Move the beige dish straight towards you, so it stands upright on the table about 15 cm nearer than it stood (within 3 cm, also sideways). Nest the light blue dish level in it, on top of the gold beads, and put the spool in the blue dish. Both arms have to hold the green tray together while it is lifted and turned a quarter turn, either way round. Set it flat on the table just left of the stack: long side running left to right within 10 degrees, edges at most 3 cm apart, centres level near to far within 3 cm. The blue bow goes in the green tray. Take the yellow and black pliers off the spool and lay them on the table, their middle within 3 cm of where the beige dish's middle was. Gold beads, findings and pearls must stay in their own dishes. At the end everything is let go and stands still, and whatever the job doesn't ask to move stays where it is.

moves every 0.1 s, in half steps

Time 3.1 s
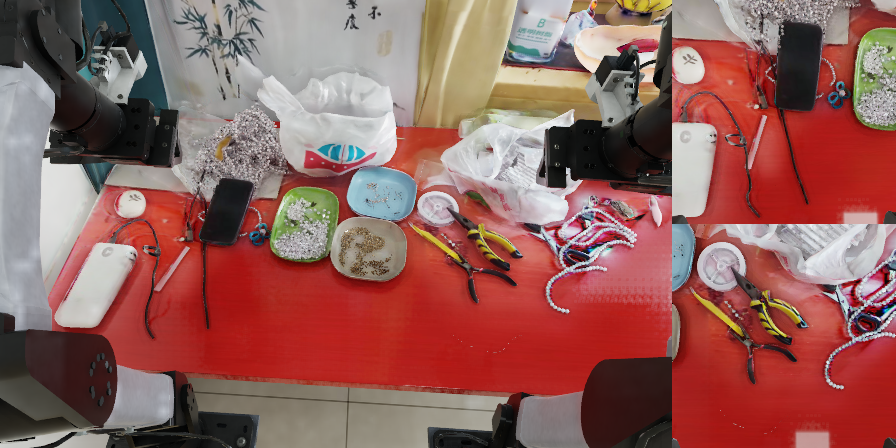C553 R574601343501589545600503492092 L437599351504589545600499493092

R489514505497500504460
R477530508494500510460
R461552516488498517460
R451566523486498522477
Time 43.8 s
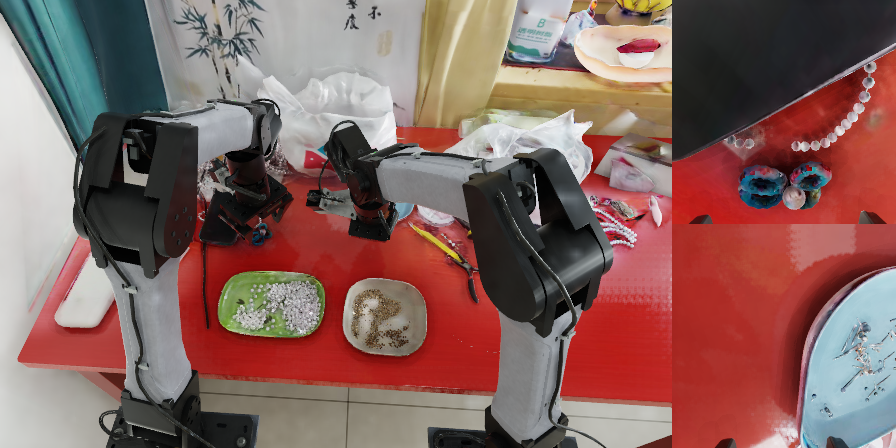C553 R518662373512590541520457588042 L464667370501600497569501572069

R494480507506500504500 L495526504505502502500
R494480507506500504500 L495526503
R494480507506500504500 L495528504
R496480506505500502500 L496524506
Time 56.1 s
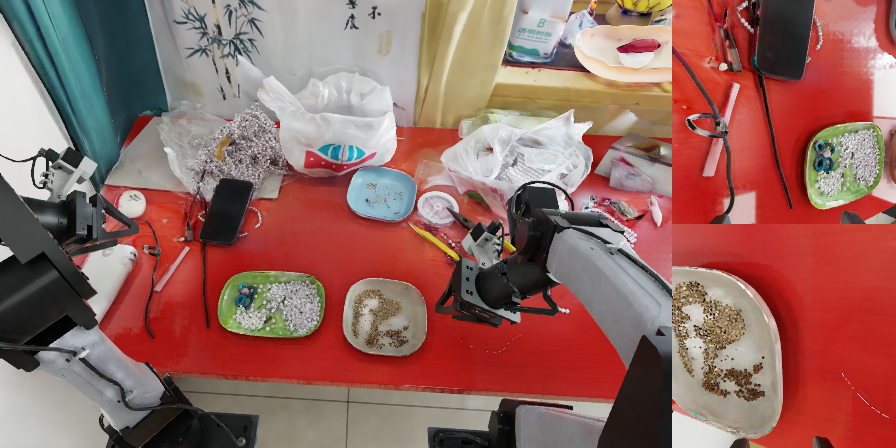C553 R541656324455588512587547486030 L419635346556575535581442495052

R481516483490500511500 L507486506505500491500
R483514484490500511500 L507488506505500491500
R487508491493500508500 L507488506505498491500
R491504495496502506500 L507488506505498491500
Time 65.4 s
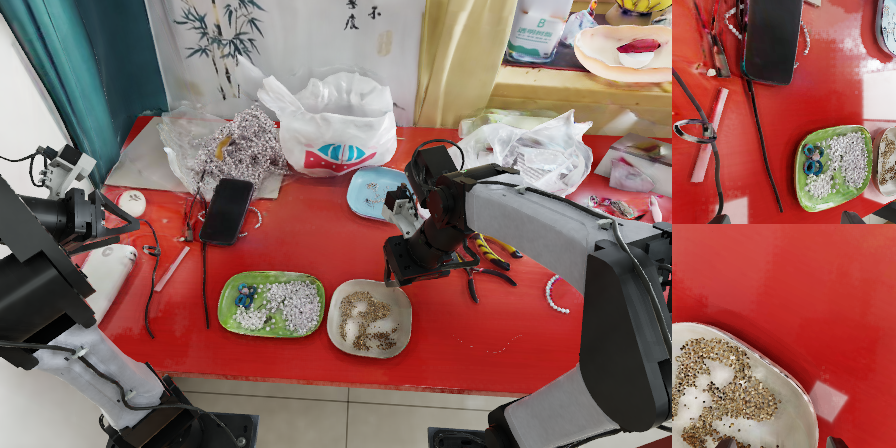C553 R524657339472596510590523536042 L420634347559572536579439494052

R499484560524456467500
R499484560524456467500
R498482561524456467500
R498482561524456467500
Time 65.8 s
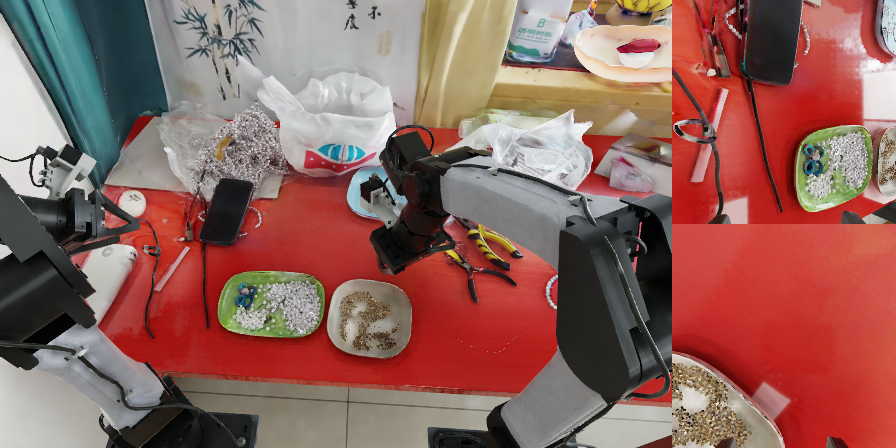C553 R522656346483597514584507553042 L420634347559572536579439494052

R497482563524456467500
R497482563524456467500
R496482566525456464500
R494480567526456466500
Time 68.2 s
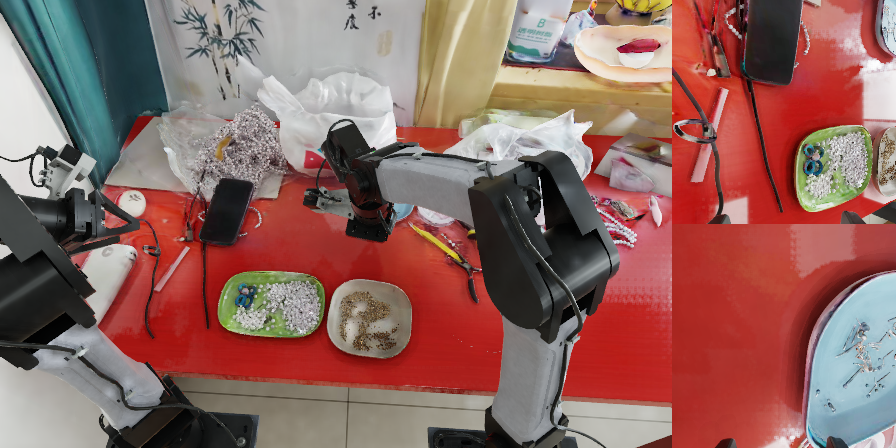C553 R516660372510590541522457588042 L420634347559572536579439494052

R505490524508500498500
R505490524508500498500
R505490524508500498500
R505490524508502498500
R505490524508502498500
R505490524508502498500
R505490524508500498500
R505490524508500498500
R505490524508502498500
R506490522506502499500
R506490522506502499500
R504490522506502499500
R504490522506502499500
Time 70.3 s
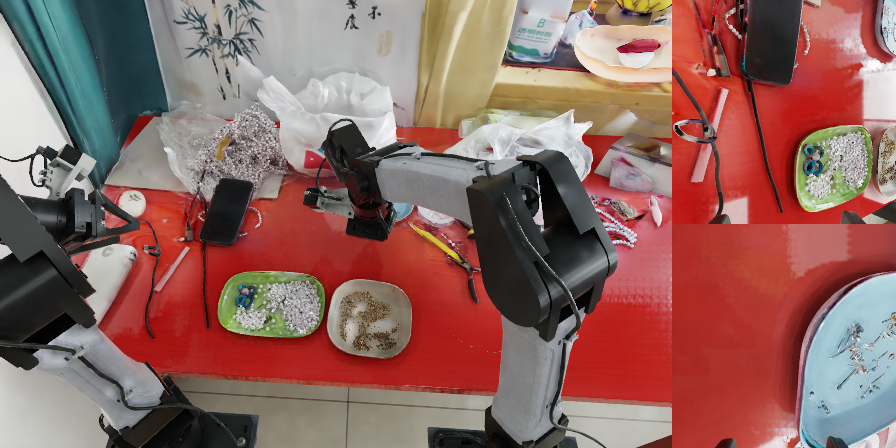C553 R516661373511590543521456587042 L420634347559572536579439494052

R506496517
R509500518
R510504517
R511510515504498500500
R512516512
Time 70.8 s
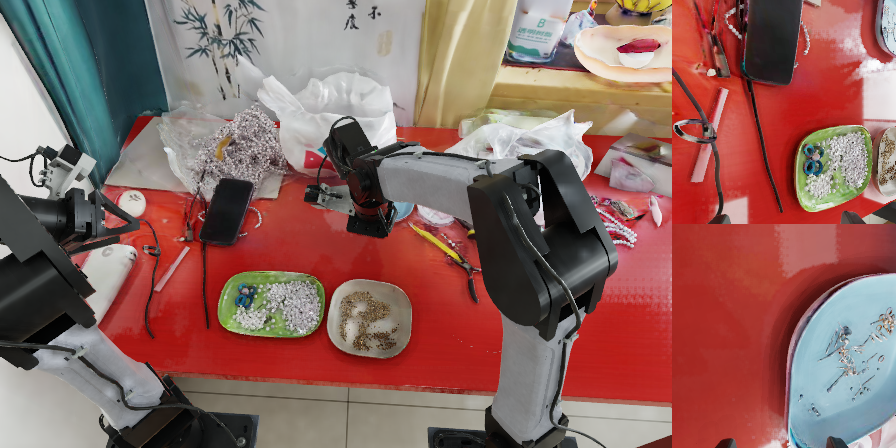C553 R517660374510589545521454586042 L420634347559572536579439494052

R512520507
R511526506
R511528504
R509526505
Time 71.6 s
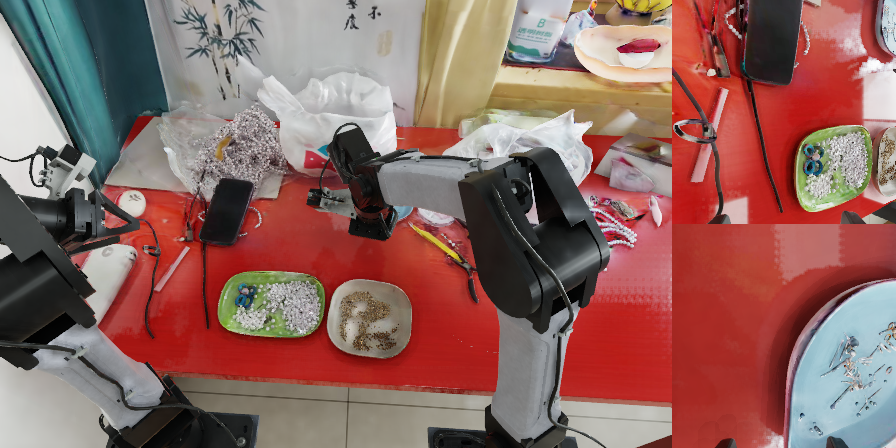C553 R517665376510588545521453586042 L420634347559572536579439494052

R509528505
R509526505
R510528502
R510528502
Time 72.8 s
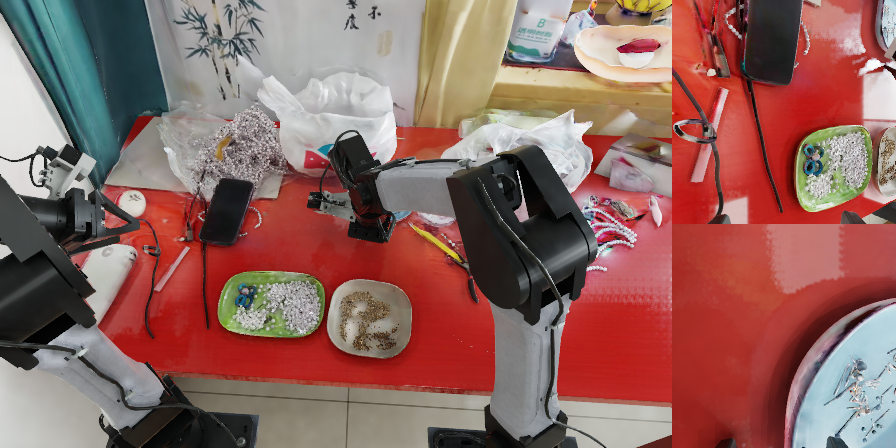C553 R517669379510587548521451585042 L420634347559572536579439494052

R500500500
hold
hold
R502502499500500500460
R502502499500500500460
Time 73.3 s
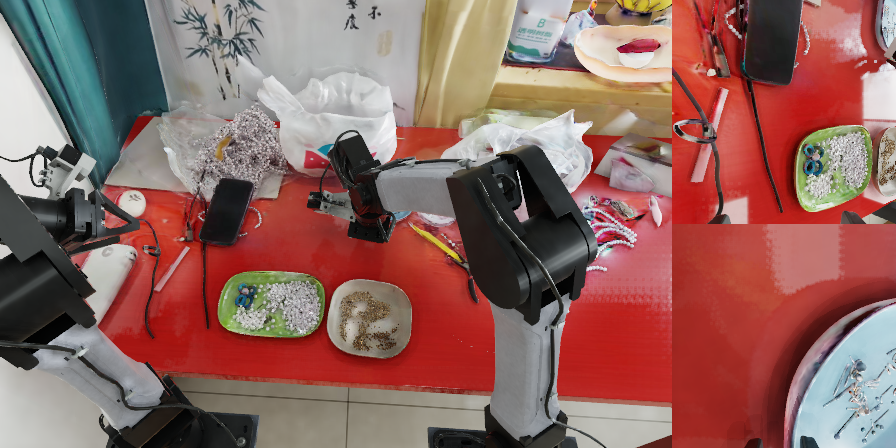C553 R517669379510587548521451584012 L420634347559572536579439494052

R502502499500500500482
R500504496498500501495
R500504496498500501495
R500504496497500499495
R502494499
R504484503
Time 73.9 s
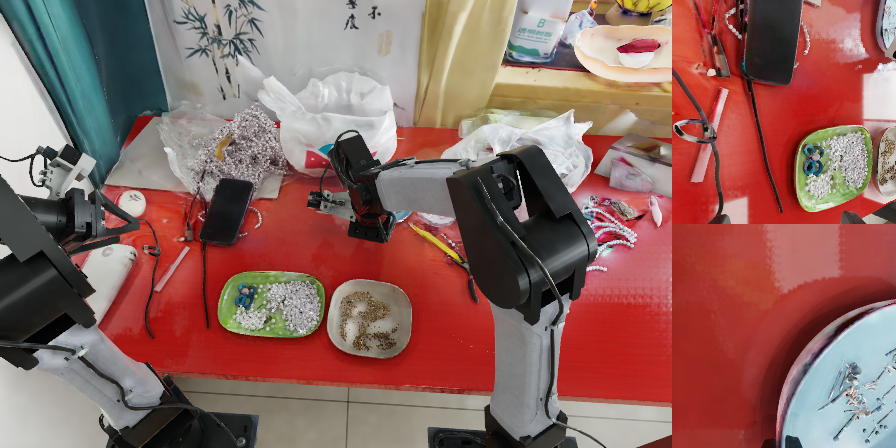C553 R517669379510587548521451584005 L420634347559572536579439494052

R500474491
R495466480
R488460457
R485452434
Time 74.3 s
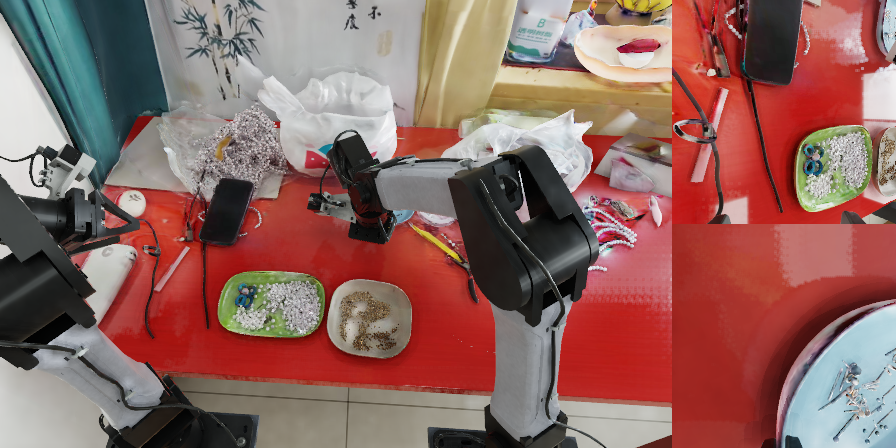C553 R517668376511588546520453586005 L420634347559572536579439494052

R481446414504498503495
R483444408505498502495
R494452430505500502495
R499456432504500500495
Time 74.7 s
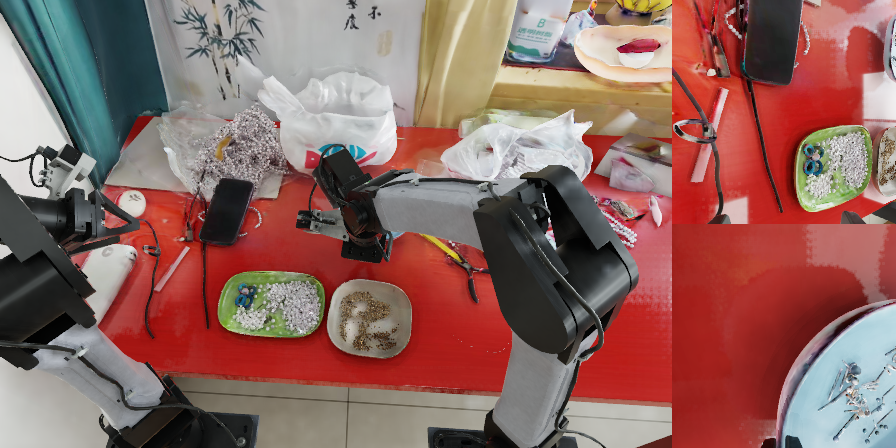C553 R513662363508588546516453587005 L420634347559572536579439494052

R503460426504500500495
R503462417504498498495
R502462411
R502466411
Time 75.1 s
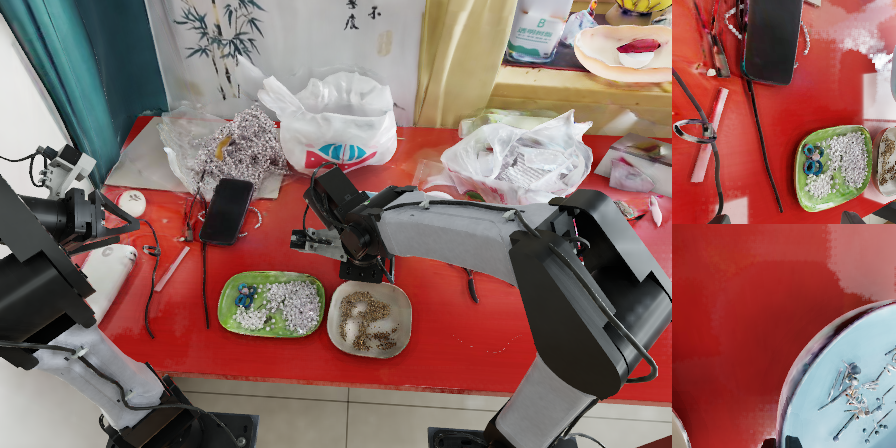C553 R511658351507588546513453587005 L420634347559572536579439494052

R507472411504504500495
R508478410504506500495
R510482409504508500495
R512486413504508500495
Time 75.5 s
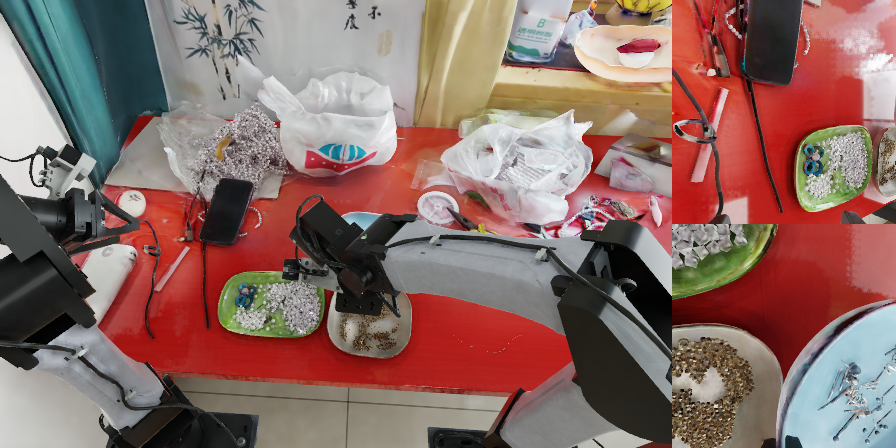C553 R510656337506588547510453588005 L420634347559572536579439494052

R515488411504510500495
R519488414504510500495
R519486418506512499495
R520488444506512499495
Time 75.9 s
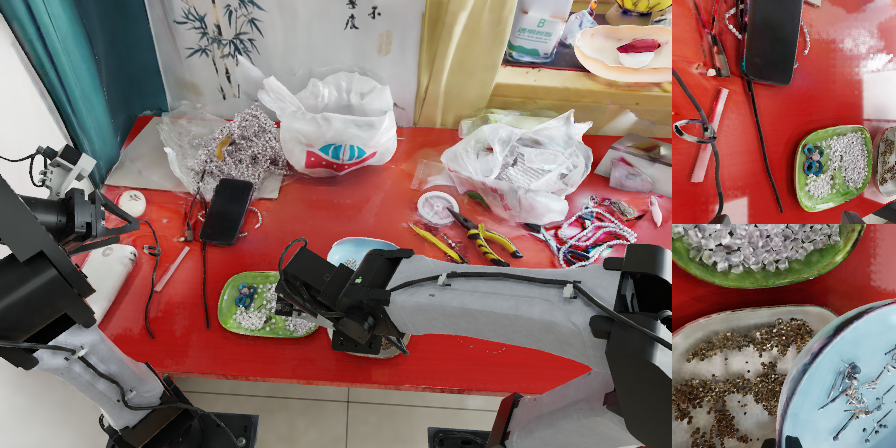C553 R508656323505588547510453588005 L420634347559572536579439494052

R523494454506512499495
R524498462506512499495
R522498458505508497495
R521496464506508499495
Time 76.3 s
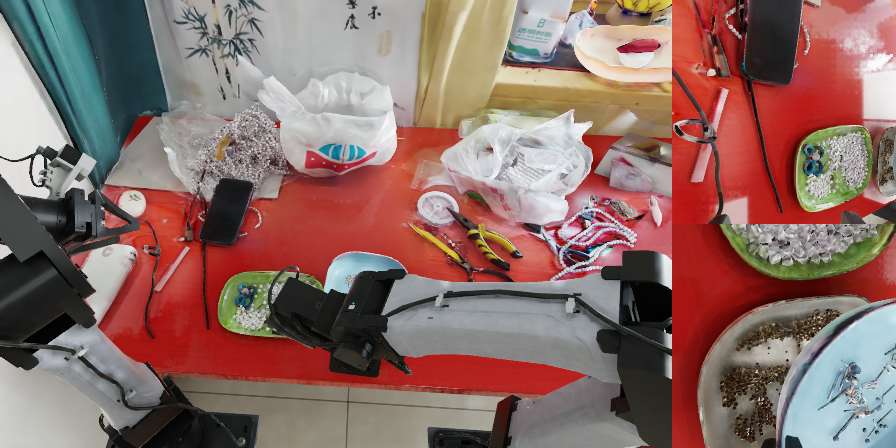C553 R508657317506588547512453587005 L420634347559572536579439494052

R521494475506508499495
R523498483506508499495
R522500490506506499495
R520504491506506499495
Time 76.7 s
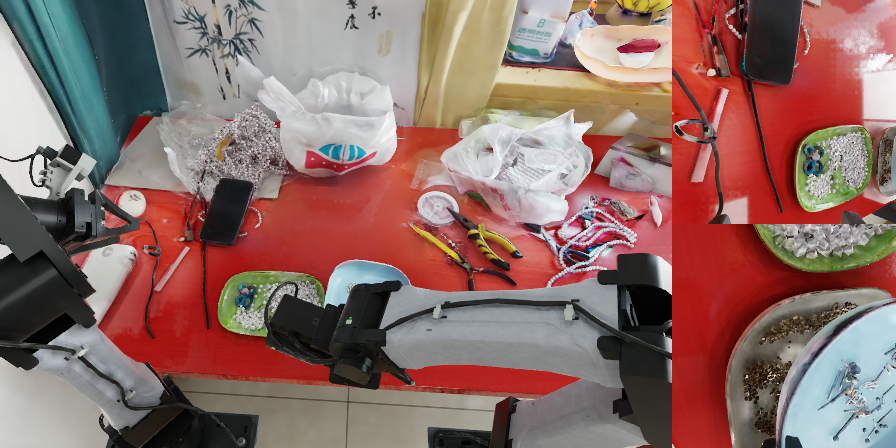C553 R508658314507588546513453587005 L420634347559572536579439494052

R518506491506504499495
R514506491507504501495
R513504494507504501495
R510500498507504501495
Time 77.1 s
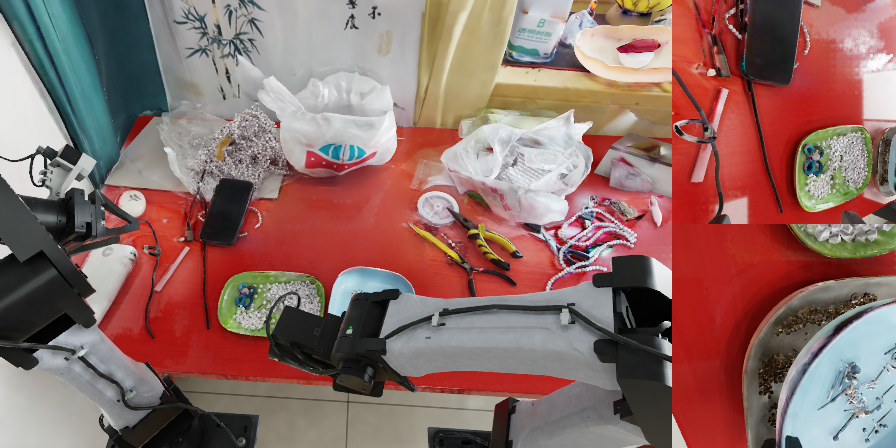C553 R510660312508588546513453587005 L420634347559572536579439494052

R510496502507504501495
R510496502507502501495
R510496502507502501495
R510496502507502501495
R508496503507502501495
R508496503507502501495
R508496503507502501495
R508494503507502501495
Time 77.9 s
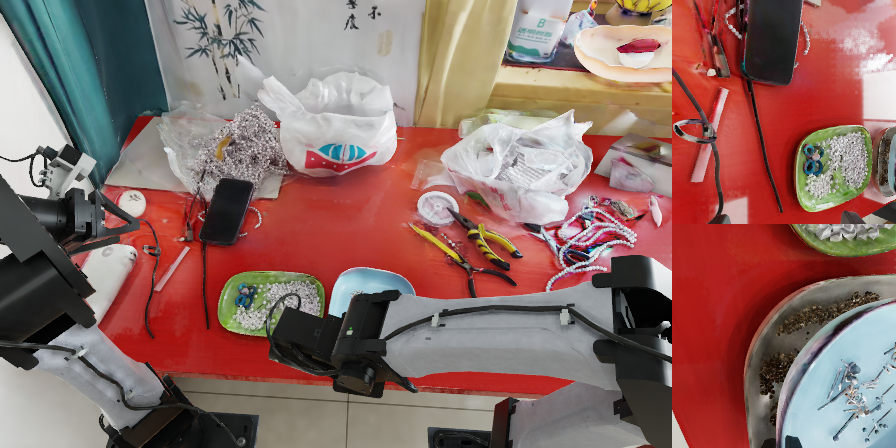C553 R510660312508588546513453587005 L420634347559572536579439494052

R508494503507502501495
R506494504505502502495
R505494502
R505494502
R505494502
R505494502
R505494502
R505494502
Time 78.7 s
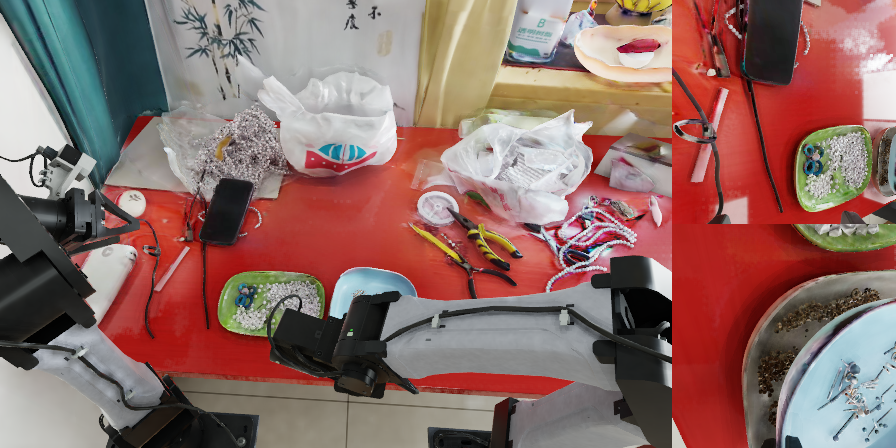C553 R511660312509588547513452587005 L420634347559572536579439494052

R504494503
R501494502
hold
hold
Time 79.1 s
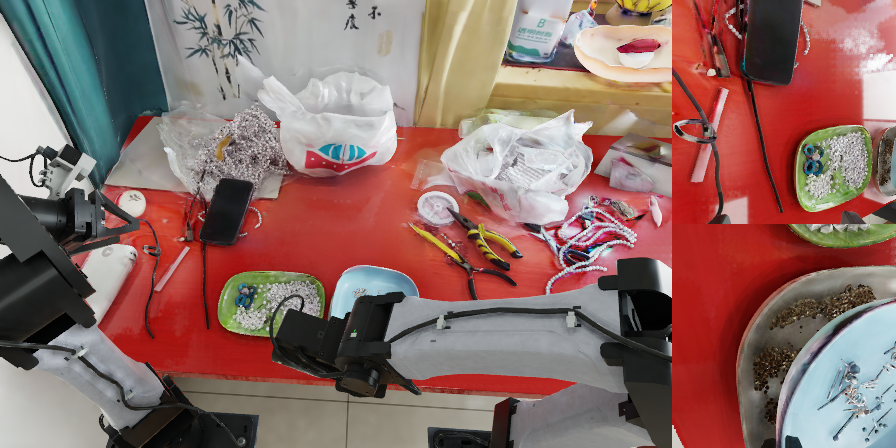C553 R511660312508587548514451586005 L420634347559572536579439494052

hold
R497506499
R496512500
R494518501498500501495
R492520502
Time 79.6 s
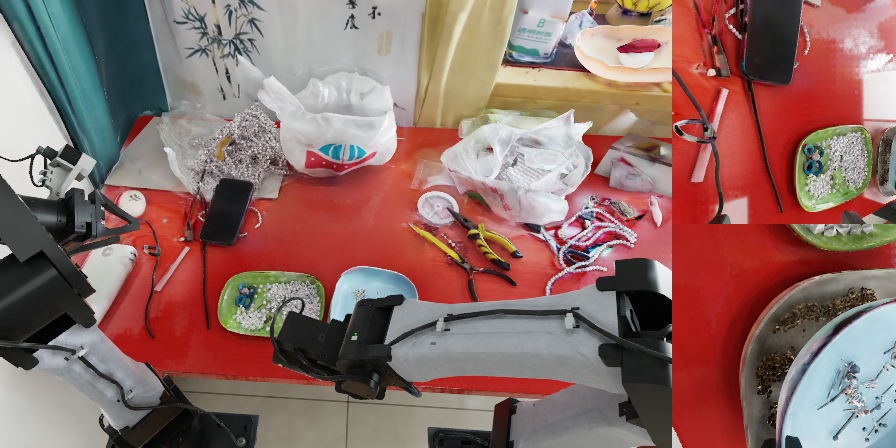C553 R510660312507587549515451586005 L420634347559572536579439494052

R492522502
R493526499495500498495
R495528498494500496495
R495528498494500496495
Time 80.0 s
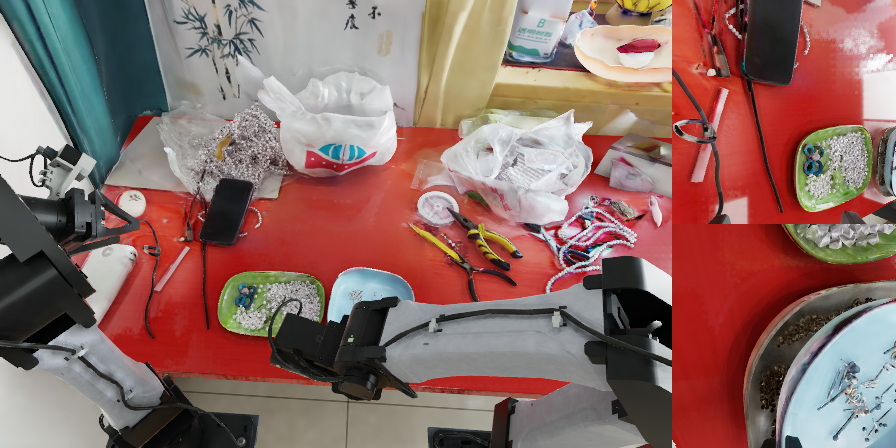C553 R509662313507587549515451586005 L420634347559572536579439494052

R496524497494500496495
R498518496494500496495
R500514496494500496495
R500514496494500496495
R500514496494500496496
R501514497494500496495
R500514496494500496496
R502514495494500496496
R502514495494500496496
R500514496494500496496
R503514496494500496496
R503514496494500496496
R502514495494500496496
R502514495494500496495
R503514496494500496496
R503514496494500496495
R502514495494500496496
R502514495494500496496
R503514496494500496496
R503514496494500496496
R502514495494500496496
R502514495494500496496
R503514496494500496496
R503514496494500496496
R503514496494500496496
R502520495494500496496
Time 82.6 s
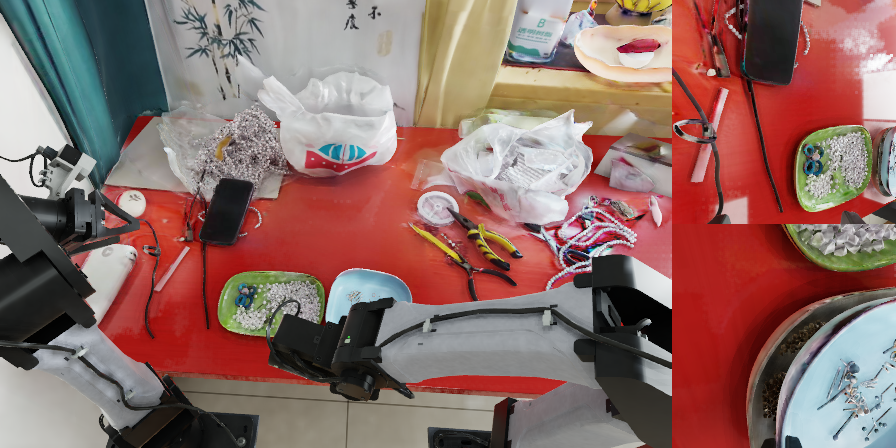C553 R509663313507587549515451586005 L420634347559572536579439494052

R504526494494500496496
R504524494494500496496
R502516495495500498496
R497512495495500498519
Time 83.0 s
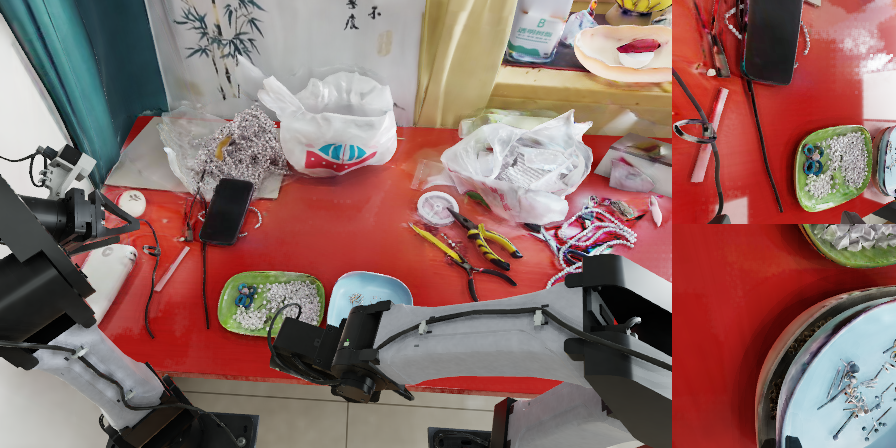C553 R509665313507587548515451586007 L420634347559572536579439494052

R499512494495500498519
R500512496495500498514
R499512494493500499500
R498512492493500499500
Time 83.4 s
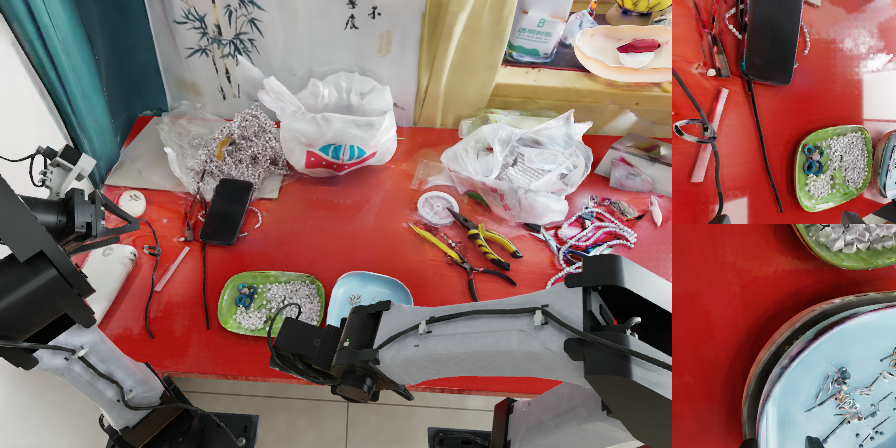C553 R509665313507587549515450585023 L420634347559572536579439494052

R500514491493500499500
R499494489493500499500
R498476486493500499500
R494450483496500500500
R492424479
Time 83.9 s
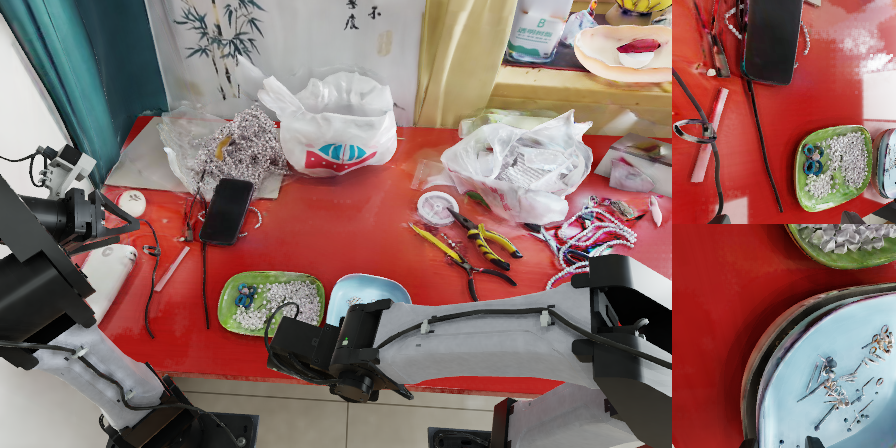C553 R508661312507587549515450585023 L420634347559572536579439494052

R510420493494506505540
R536426512491512504540
R562450528484518503523
R574468540479520503500
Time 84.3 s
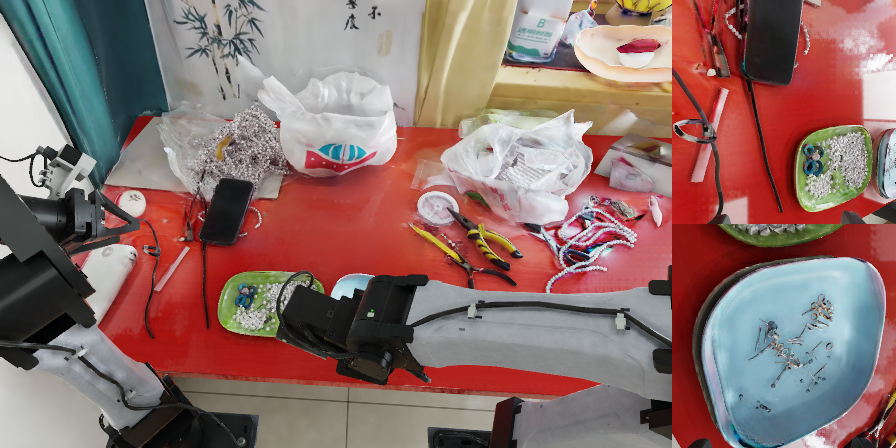C553 R513651316507587548525452584064 L420634347559572536579439494052

R571480544476518505500
R546488527479508503500
R541490525478504506500
R541490531477504508500
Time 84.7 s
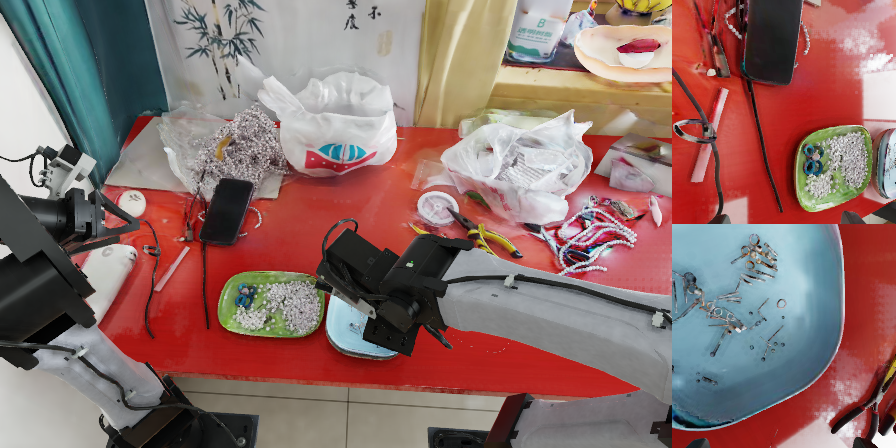C553 R524650323511591541536458583065 L420634347559572536579439494052

R554484543476510511500
R533482533482506513500
R527482534483502515500
R531488538481504516500
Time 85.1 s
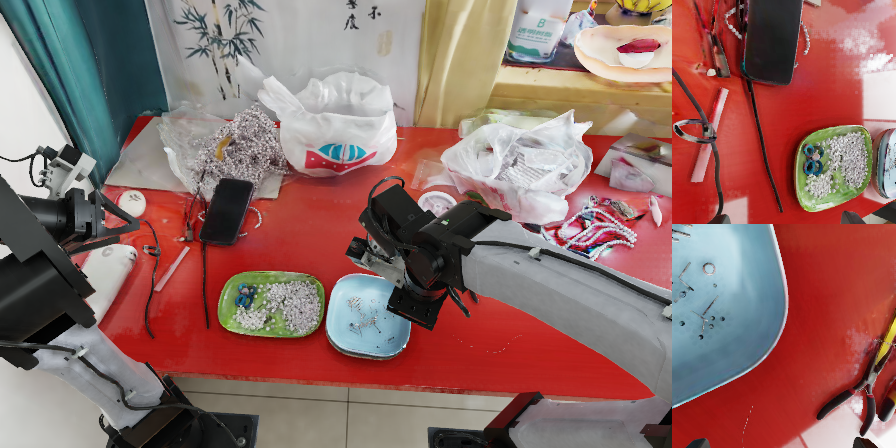C553 R533649330512593534547465581065 L420634347559572536579439494052

R544490552479510517500
R528494540482504513500
R523500540484500514500
R527500543488502517500
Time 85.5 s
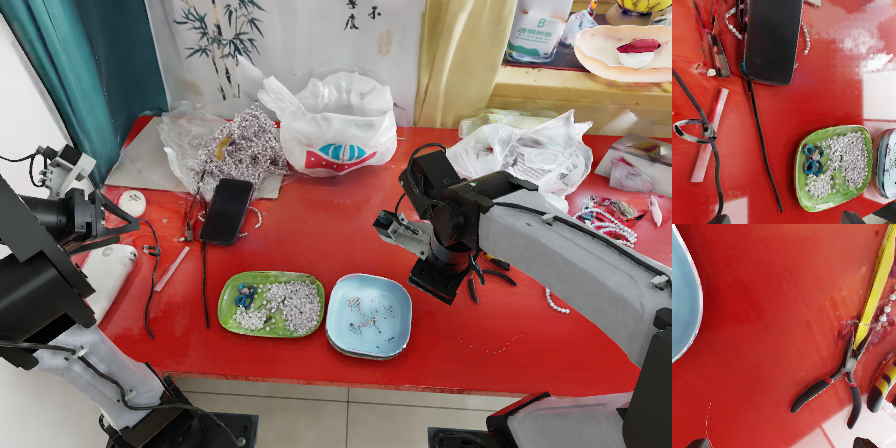C553 R542649338512596526556472578065 L420634347559572536579439494052

R541500558489508519500
R527498549492504517500
R521500554495502518500
R525504561498502519500
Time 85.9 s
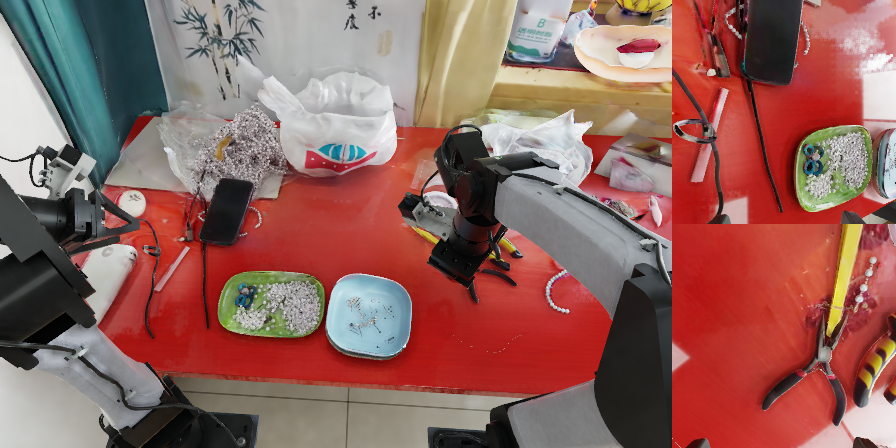C553 R550650344511597521563477574065 L420634347559572536579439494052

R538506575499508521500
R526502565500506520500
R523504567500504520500
R523506569501506522500
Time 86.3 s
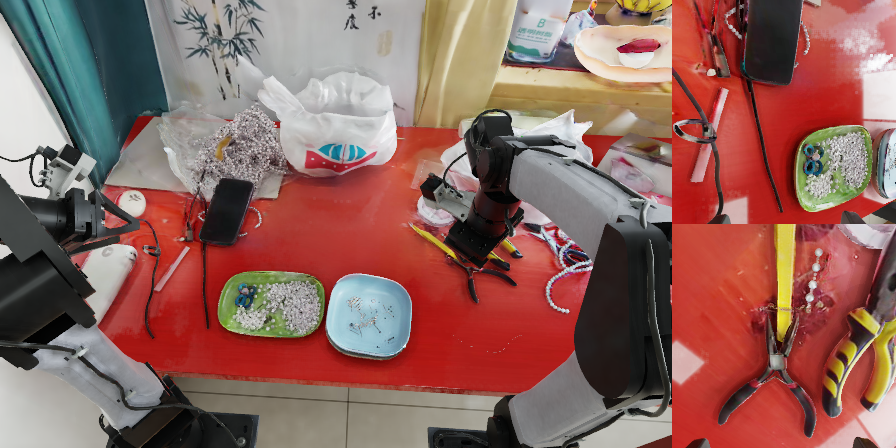C553 R557652351508598518569481570065 L420634347559572536579439494052

R530510574501510522500
R521506559502506519500
R510508550503500516500
R504510547504496514500
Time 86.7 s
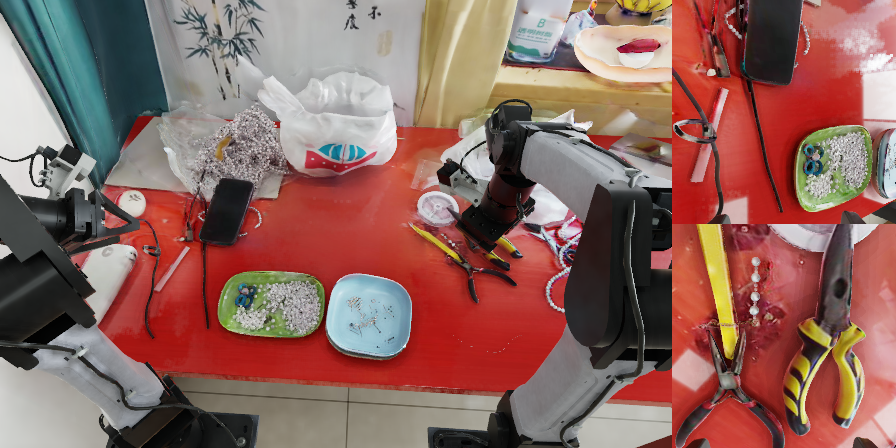C553 R563654358506598516575485564065 L420634347559572536579439494052

R506514546504496514500
R507514543503496512500
R503510539503496512500
R499508536503496512500
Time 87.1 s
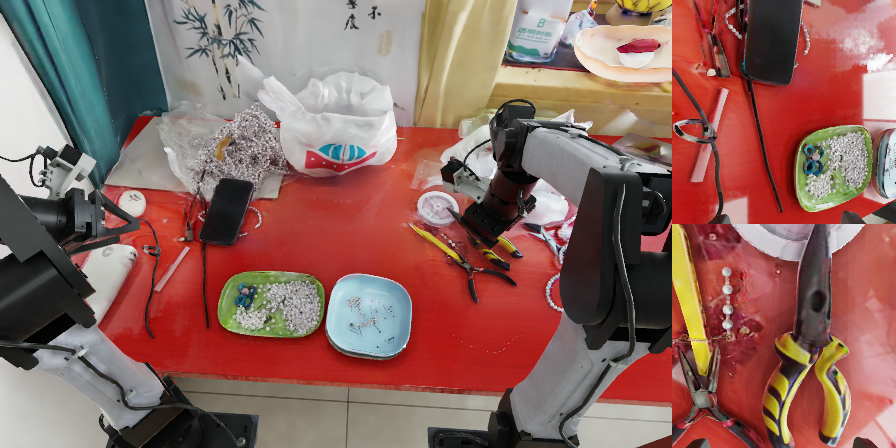C553 R566657362505599516576486564065 L420634347559572536579439494052

R497510535503496512500
R497512532503496512500
R497512532505494511500
R498510529505494511500
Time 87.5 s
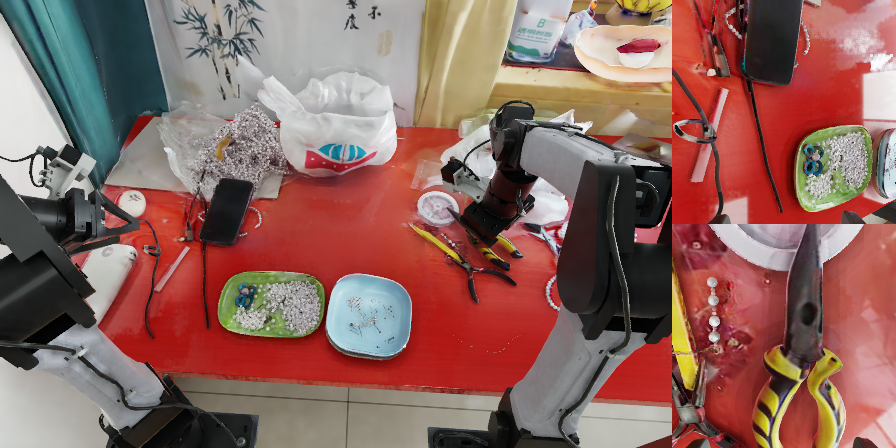C553 R566659364505599516576486564065 L420634347559572536579439494052

R498506528505494511500
R496504524503496512500
R492502521503496512500
R491500519503496512500
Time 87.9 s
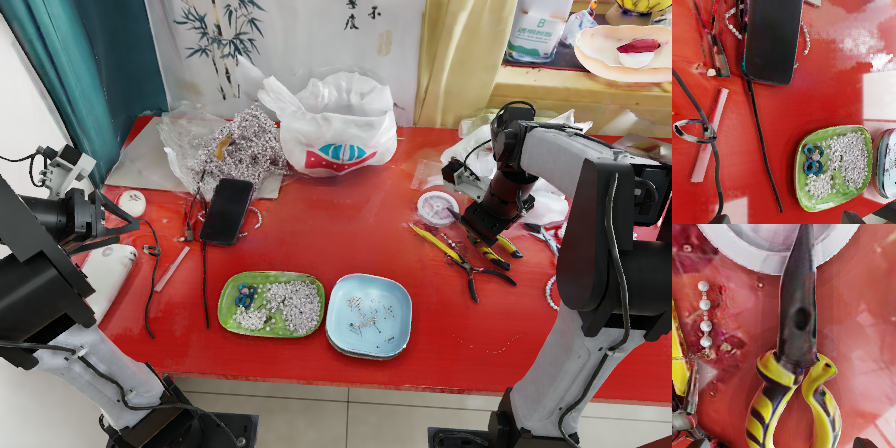C553 R567660365504599516576486564065 L420634347559572536579439494052

R491500519503496512500
R491500519503496512500
R491500519502496510500
R493500519502496510500
R493500519502496510500
R493500519502496510500
R493500519502496510500
R493500519502496510500
R494500516502496510500
R495500509502496508500
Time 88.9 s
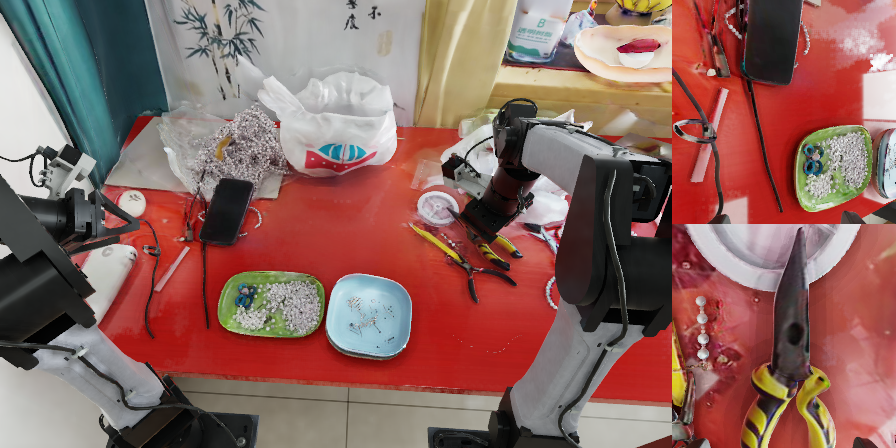C553 R566660367502599517576488564065 L420634347559572536579439494052

R495500504
R495500504
R497500504
R497500504
